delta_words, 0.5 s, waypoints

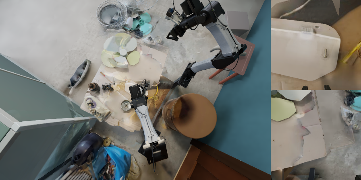R 224 671 480, -39 89 24, 54 1 84, 92. L 36 886 105, 13 95 28, 90 0 -43, 20. Camera 974, 0 99 17, 100 0 0

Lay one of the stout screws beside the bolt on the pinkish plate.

R right 0 tipaway 0 L left 108 up 6 near 48 tipnear 10 ccw 34 tipleft 4 close 1
